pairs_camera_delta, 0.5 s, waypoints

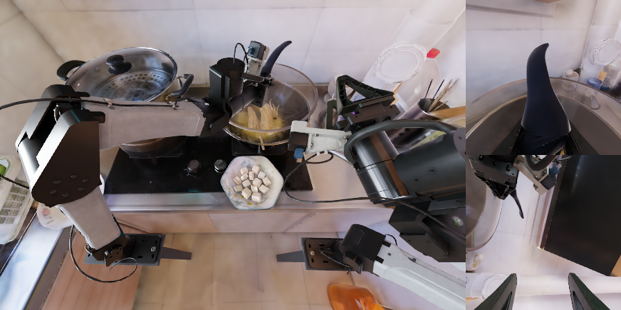R 195 -112 314, -17 -90 40, -23 -36 -90, 61. L 95 -227 502, 62 -61 50, 78 51 -36, 40. Camera 569, -1 -53 -85

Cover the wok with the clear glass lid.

R: rotation rx=+0.0 ry=-0.2 rz=+0.1 grip=-1 | L: position x=-1 y=+20 z=+25 rotation rx=-0.3 ry=-1.7 rz=+1.4 grip=-40
